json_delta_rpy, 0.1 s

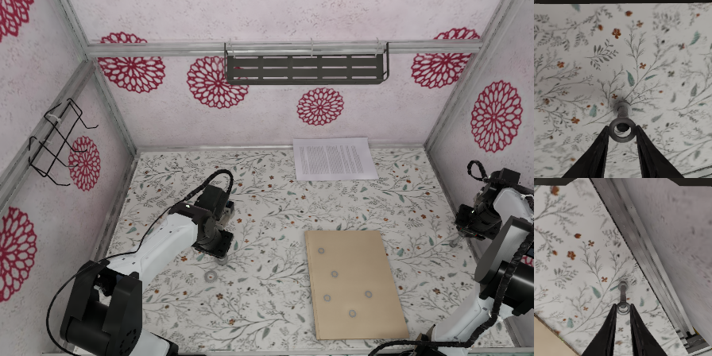R 330 -512 78, 18 -11 -98, -53 -85 0, 18. L 285 194 86, 22 -9 -97, -37 -93 0, 36. Camera -123 56 882, 64 0 -77, -1 -100 -1

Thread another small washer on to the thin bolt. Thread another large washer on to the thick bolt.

{"right": {"position": {"x": -0.1, "y": 0.1, "z": -1.9}, "rotation": {"roll": 0.3, "pitch": 0.4, "yaw": 0.0}, "grip": 0.13}, "left": {"position": {"x": -0.7, "y": -0.1, "z": -2.2}, "rotation": {"roll": 0.2, "pitch": 0.4, "yaw": 0.0}, "grip": 0.31}}
